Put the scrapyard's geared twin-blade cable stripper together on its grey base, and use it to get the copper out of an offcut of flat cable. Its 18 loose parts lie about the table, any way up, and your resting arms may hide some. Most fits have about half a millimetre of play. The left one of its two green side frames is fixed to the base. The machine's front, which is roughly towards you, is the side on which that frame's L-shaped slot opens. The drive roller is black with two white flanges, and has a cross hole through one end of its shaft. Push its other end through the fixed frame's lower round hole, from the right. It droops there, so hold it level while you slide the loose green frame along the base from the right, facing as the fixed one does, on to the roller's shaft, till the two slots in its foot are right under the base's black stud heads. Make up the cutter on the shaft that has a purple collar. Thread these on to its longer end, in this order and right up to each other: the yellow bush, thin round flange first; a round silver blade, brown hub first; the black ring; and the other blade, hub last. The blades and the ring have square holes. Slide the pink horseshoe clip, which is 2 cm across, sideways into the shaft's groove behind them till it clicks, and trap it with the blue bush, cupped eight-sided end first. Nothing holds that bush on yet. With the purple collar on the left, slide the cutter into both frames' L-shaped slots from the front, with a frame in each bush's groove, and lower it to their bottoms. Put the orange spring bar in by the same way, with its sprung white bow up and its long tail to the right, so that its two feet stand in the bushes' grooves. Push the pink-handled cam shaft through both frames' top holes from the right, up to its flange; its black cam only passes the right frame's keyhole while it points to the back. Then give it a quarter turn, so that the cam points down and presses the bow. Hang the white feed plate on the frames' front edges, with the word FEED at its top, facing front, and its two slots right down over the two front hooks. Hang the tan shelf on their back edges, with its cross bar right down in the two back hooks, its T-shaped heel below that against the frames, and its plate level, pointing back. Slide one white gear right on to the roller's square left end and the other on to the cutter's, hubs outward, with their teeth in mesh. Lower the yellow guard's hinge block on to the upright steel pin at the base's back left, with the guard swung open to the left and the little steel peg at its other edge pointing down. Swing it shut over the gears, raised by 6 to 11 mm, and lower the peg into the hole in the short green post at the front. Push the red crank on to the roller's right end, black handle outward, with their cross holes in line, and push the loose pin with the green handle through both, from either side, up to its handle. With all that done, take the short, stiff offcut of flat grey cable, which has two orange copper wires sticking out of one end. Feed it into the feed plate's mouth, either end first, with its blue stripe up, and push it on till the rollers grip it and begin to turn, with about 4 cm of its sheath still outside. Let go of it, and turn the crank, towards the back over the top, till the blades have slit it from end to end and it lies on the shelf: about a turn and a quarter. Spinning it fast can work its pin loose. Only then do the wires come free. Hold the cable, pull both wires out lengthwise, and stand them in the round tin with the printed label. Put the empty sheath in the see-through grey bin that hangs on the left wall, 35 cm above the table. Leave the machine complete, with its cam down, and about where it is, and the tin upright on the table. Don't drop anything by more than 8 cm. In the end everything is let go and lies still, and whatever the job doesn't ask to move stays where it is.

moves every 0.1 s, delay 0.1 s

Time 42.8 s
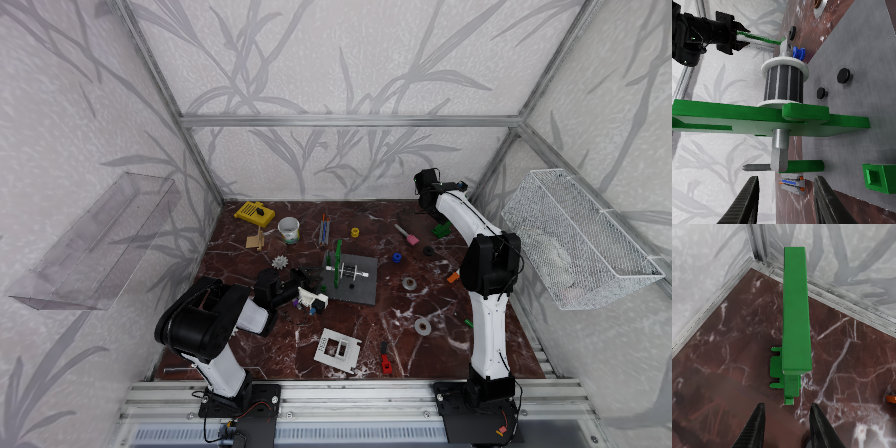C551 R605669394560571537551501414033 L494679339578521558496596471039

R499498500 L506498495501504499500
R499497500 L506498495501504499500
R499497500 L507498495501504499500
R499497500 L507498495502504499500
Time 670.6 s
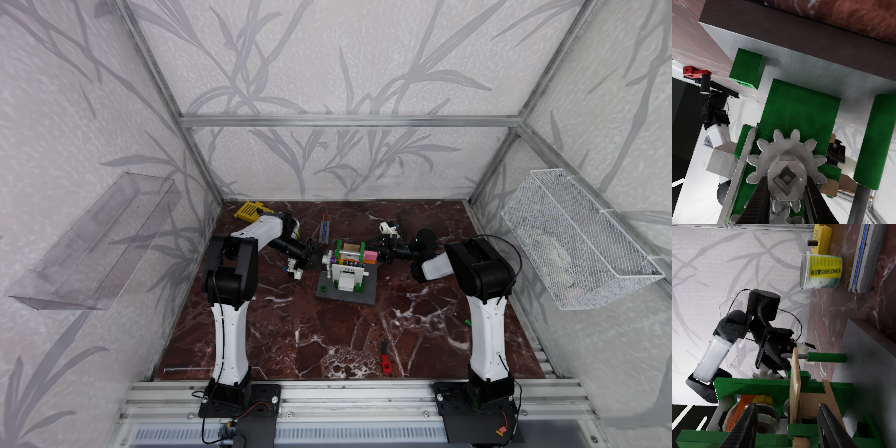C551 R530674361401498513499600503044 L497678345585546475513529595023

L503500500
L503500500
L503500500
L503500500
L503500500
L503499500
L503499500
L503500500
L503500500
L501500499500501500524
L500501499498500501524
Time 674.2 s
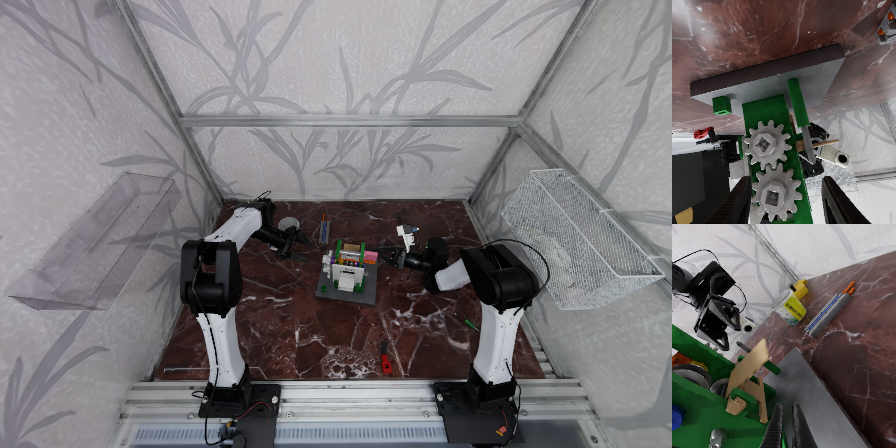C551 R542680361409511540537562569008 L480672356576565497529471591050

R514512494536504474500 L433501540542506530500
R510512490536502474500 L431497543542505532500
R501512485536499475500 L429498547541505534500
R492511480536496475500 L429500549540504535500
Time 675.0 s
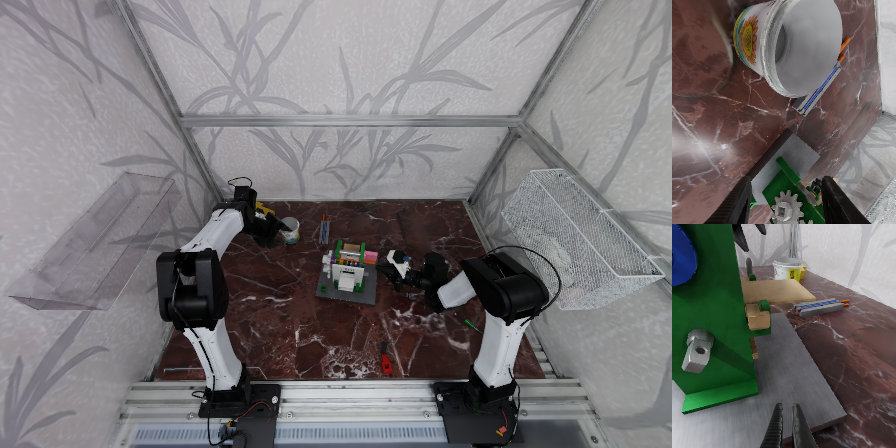C551 R539688347413524543541487590008 L460671374548580536561440552050

R483502474533488484500 L426517572535500542500
R486500477529490487500 L423520572533498543500
R492497488520494492500 L421517568532496544500
R496495495513497496500 L420511566532494545500
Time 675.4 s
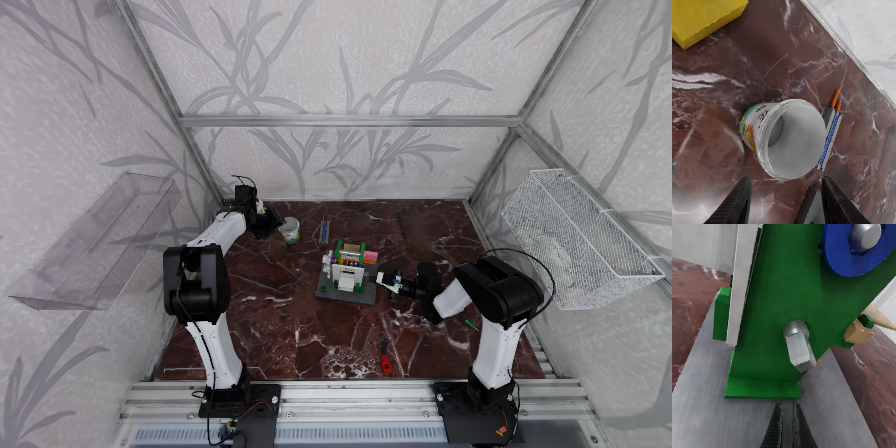C551 R533691339411526538525458587008 L449678391527577558582450528050

R499493500508499498500 L418502563532492545500
R499494500505500499500 L417496560532490546500
R499495499 L422504552529489545500
R499496499 L428513544526487544500
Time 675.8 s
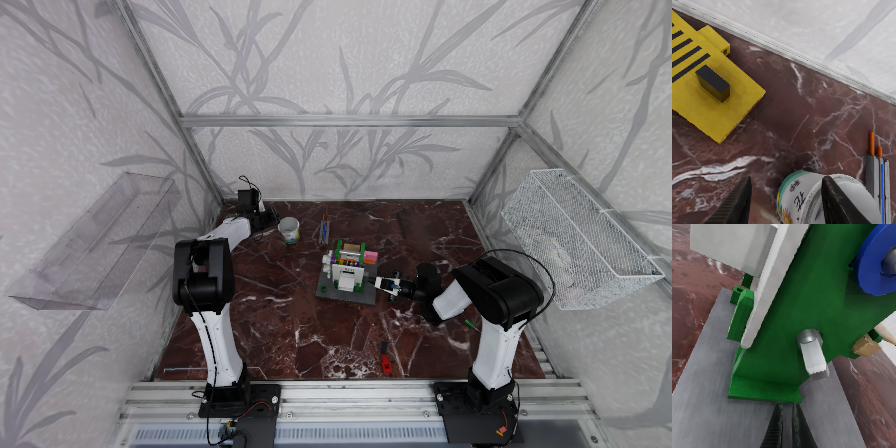C551 R533690339412526539524453585008 L441681403509567574594469516050

R499497498 L440520532521487537500
R499496498 L450521523517487531500
R499496498 L456505517514488523500
R499496498 L459491516513488518500
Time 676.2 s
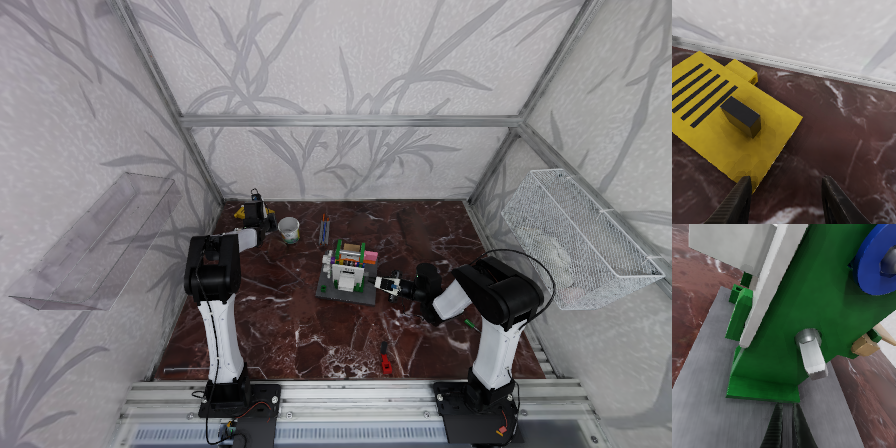C551 R534690339412526539524453585008 L436692409495559581598490514050

R499497498 L459487512510488514500
R499497498 L458490509509488512500
R499497498 L459493507507488511500
R499498498 L460495507507488510500
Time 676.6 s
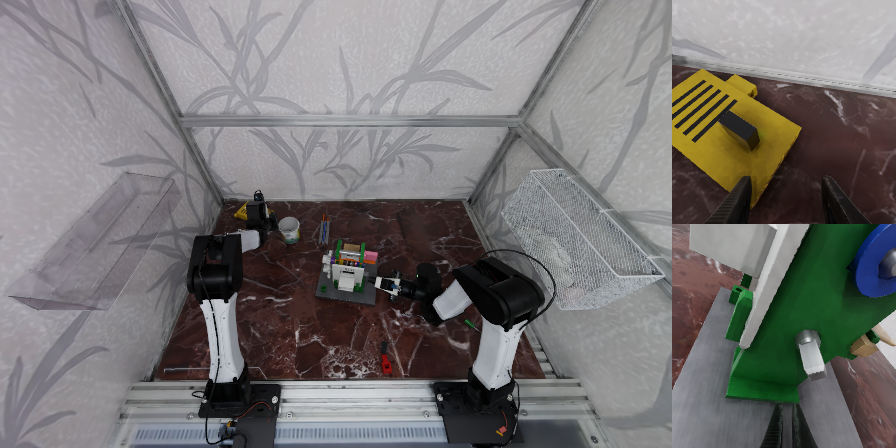C551 R534690339412526539524452585008 L435690410493555583599493514050

R499498498 L460496506506488509500
R499498498 L460496506506488509500
R499498498 L460497505506488509500
R499498498 L461497505505488509500
R499497499 L461497505505488509500
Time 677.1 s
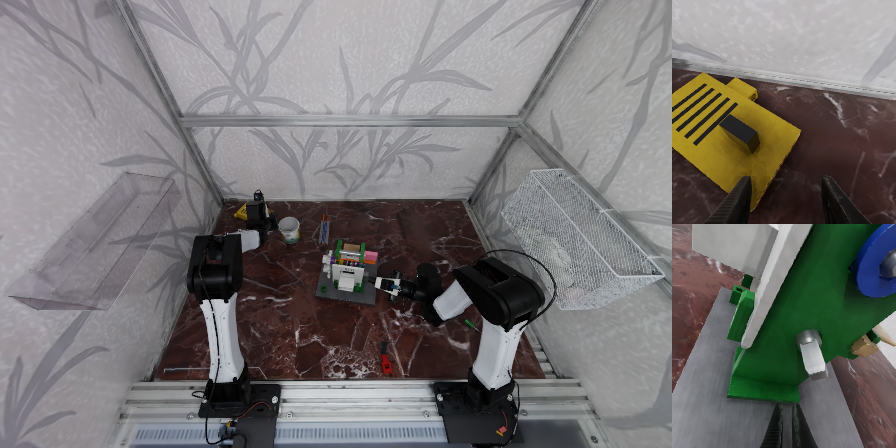C551 R534690339412526539524453585008 L435690410493555583599493514050

R499498500 L461497505505488509500
L460497505505488509500
L460497505505488509500
L466497505505489508500
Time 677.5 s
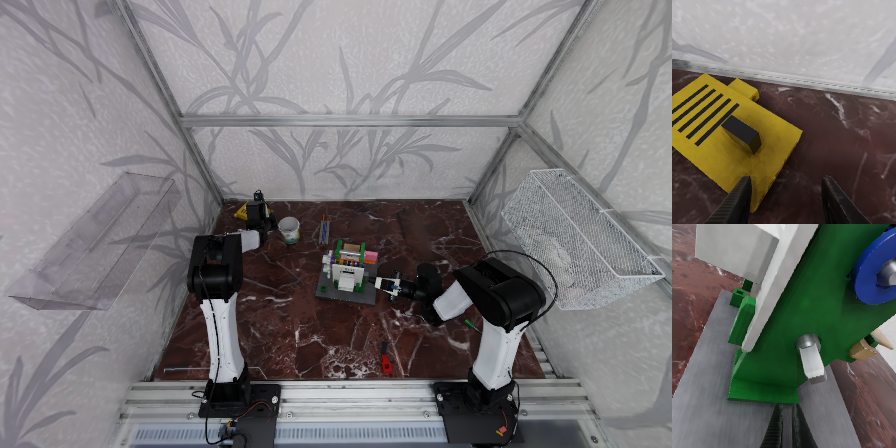C551 R533689339412525539524452584008 L435690410491555583599494514050

L466495505505489508500
L467494505505490508500
L467495505505490507500
L468495505505490507500
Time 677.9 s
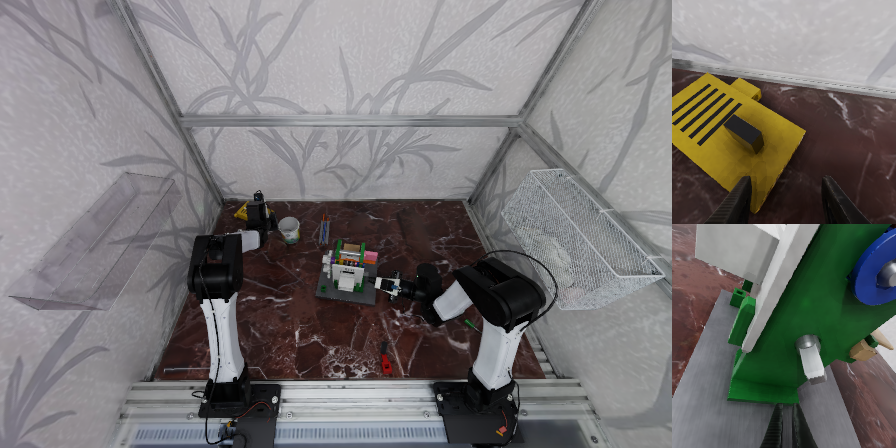C551 R533689339412525539524452584008 L435690410491554583599495514050

L468495505505490507500
L468495505505490507500
L467495505505490507500
L467495505505490507500
L468495505505490507500
L468495505505490507500
L468495505505490507500
R500500500 L500500500500500500500
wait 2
L492498500501497501500
L490497501501496502500
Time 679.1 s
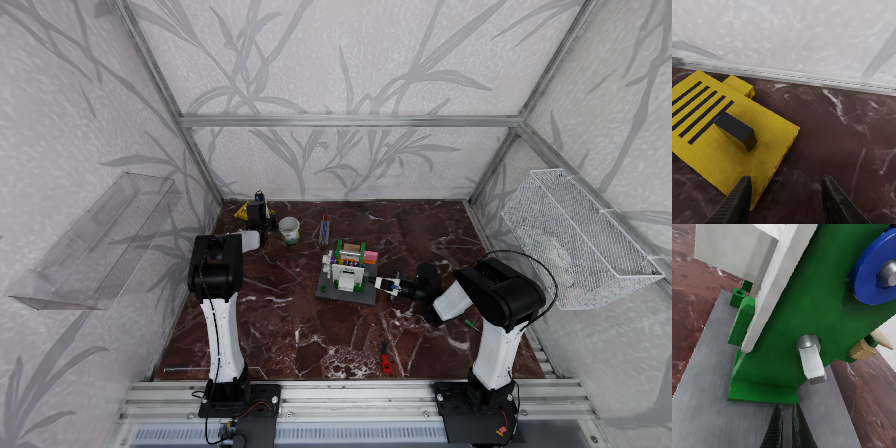C551 R533689339412525539524452584008 L436691410494555583599493512050

L490497501501496502500
L483492502502494504500
L477488503504491505500
L473485504505490506500
L473484505505490507500
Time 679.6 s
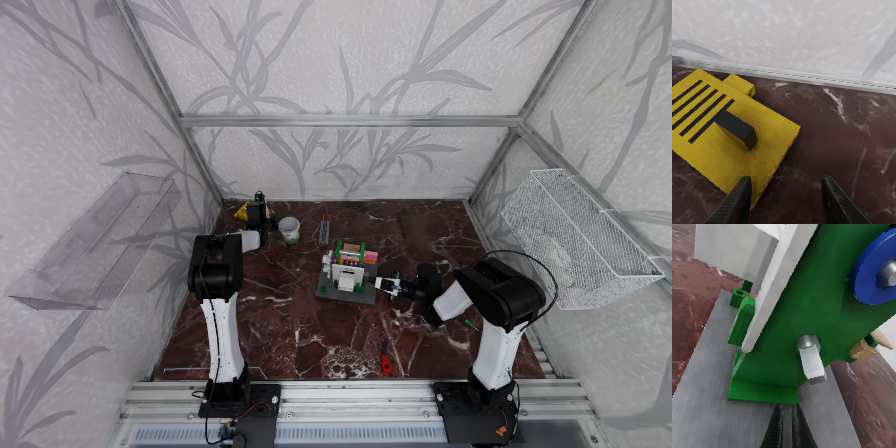C551 R533689339412525539524452584008 L435691410492556583599494513050

L472483505506490507500
L473482505506490506500
L472483506506490506500
L471484506506490506500
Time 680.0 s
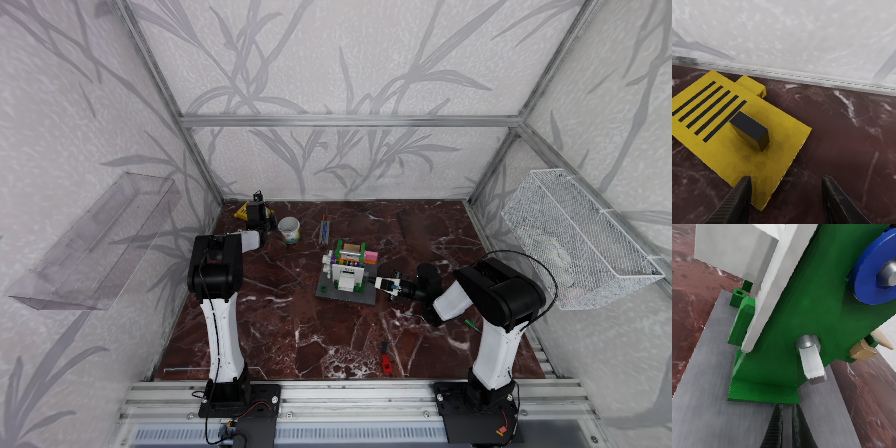C551 R533689339412525539524452584008 L433691410488555582599496517050

L471484507507490507500
L471485507507490507500
L474486507507492506500
L477488506506493505500
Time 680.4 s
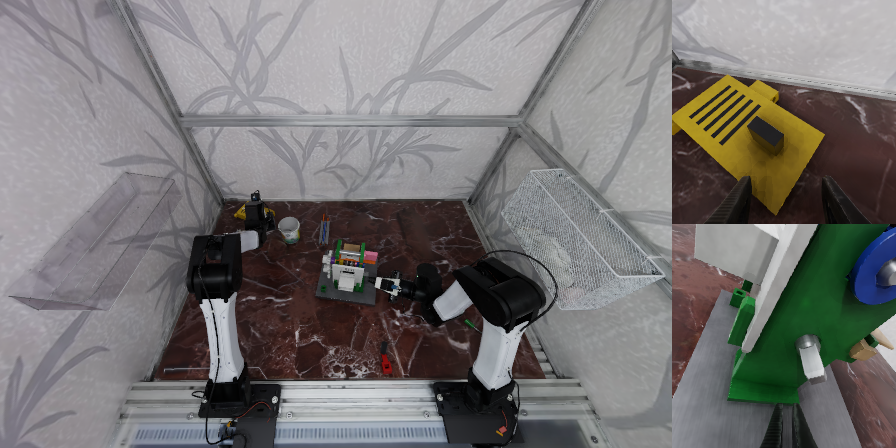C551 R533689339412525539524452585008 L430690410484553583598498520050

L479490506505493505500
L480491505504494505500
L481491505504494504500
L482492505504494504500
